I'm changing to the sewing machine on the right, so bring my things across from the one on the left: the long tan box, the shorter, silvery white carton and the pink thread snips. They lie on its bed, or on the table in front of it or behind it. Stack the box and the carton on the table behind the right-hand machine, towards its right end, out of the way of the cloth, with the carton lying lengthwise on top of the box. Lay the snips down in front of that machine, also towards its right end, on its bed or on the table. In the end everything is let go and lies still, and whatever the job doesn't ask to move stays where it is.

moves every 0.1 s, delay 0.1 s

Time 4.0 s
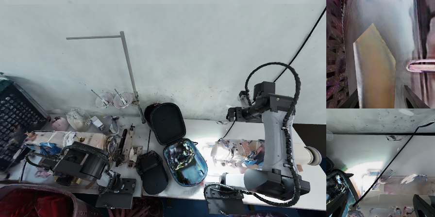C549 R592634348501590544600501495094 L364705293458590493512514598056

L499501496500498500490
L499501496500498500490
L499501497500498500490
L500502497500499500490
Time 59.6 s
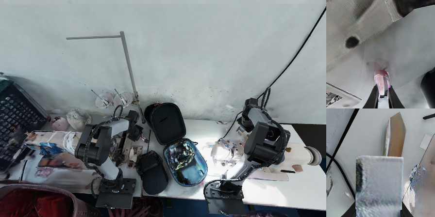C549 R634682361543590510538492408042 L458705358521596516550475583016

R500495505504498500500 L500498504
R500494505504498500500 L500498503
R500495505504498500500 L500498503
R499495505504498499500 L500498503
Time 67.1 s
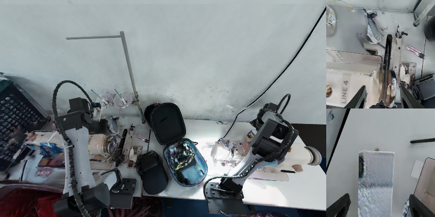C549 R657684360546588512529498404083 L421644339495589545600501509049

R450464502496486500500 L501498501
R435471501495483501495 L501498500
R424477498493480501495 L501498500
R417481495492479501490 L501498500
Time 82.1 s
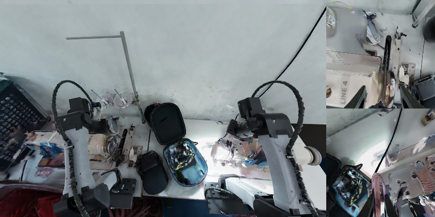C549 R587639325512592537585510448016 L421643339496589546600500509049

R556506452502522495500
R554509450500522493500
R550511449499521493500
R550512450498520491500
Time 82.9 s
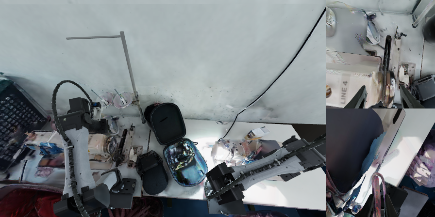C549 R620654291528595512535502406016 L421643339496589546600500509049

R557529478501510489500
R562535479501512489500
R566541480501514489500
R569542481501515487500
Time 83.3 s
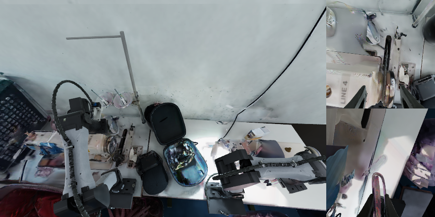C549 R633671283523597507521502402016 L421643339496589546600500509049

R567541483500515486500
R565539483500516485500
R558531486499514485500
R552524488498513485500
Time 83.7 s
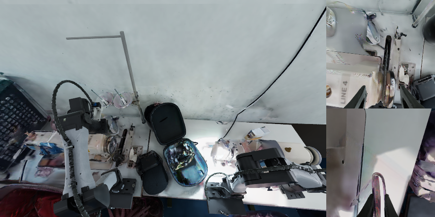C549 R647694279521598505506504400016 L421643339496589546600500509049

R544514492497510485500
R537509494497508486500
R530504495497507487500
R526502497497505489500
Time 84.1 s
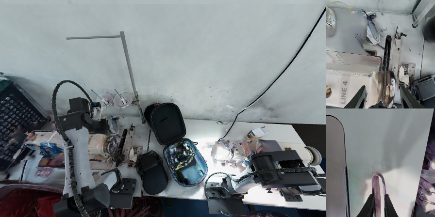C549 R653703278524597502498503400016 L421643339496589546600500509049

R522499498497504490500
R520497499497503490500
R518495498498502491500
R517494498498502492500
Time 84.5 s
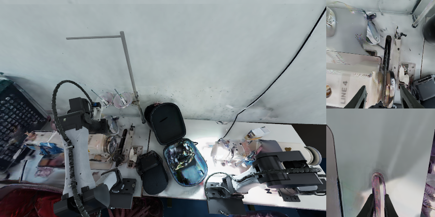C549 R655707278527596500495502400016 L421643339496589546600500509049

R514493498498502493500
R512492498498501494500
R511492498498501494500
R511492498498501494500
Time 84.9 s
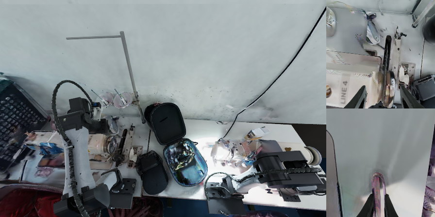C549 R656707278528596500495501400016 L421643339496589546600500509049

R511492498498501494500
R511492498498501494500
R511492498499501494500
R511492498499501494500
R511491499499501494514
R511490499498501494511
R511489498498501494516
R510487498498501495509
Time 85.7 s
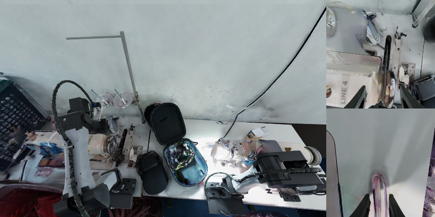C549 R656707278529596500495502400030 L421643339496589546600500509049

R504475494499501494519
R499462490500501493514
R491446492500500491508
R486436495499500490500
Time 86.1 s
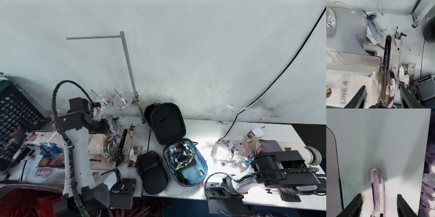C549 R654704277529596499494501400050 L421643339496589546600500509049

R480431502499499490500
R475431506498499492500
R476436507498499493500
R478442507498499493500
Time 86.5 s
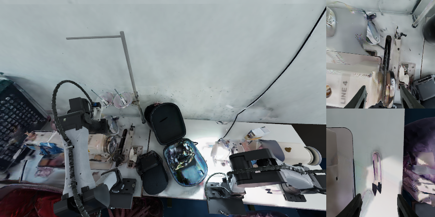C549 R647686276536593499494501400051 L421643339496589546600500509049

R486460504499500495500
R493474500499501496500
R500482499499502496500
R504482499499502495500
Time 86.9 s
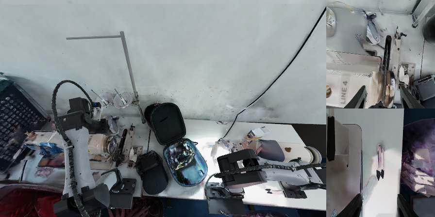C549 R641679278536593499495501400051 L421643339496589546600500509049

R507481498499501493500
R508480498498501493500
R509480499498501492500
R510480499498501492500
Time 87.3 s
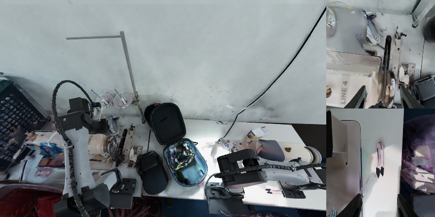C549 R640679278535594499494501400051 L421643339496589546600500509049

R510480499499501492500
R510480498499501492500
R510480498499501492500
R510480498499501492500
R510480498499501492500
R510480498499501492500
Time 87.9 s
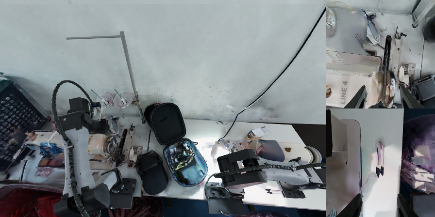C549 R640679278535594499494501400051 L421643339496589546600500509049

R509482499499501492500
R506487499499501494500
R504493499499500496500
R503496500
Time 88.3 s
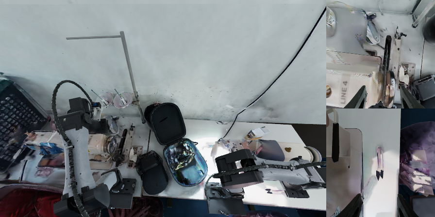C549 R642675278539592498494500400051 L421643339496589546600500509049

R503496500
R503496500
R503496500
R503496500
R503496500
R503497500
R503498500
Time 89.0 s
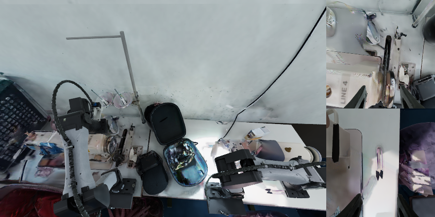C549 R642675278540592498494500400051 L421643339496589546600500509049

R503498500
R502499501
R502499500
R502499500
R502499500
R502499500
R502499500
R502499500
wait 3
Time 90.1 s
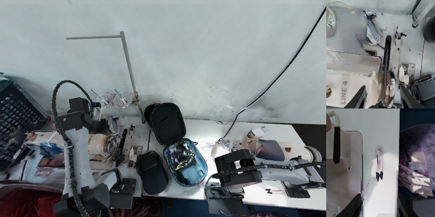C549 R642674278541591498494500400051 L421643339496589546600500509049

hold
hold
hold
hold
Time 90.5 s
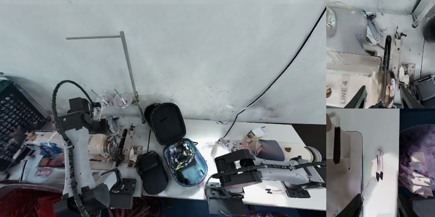C549 R643674278541591498494500400051 L421643339496589546600500509049

done
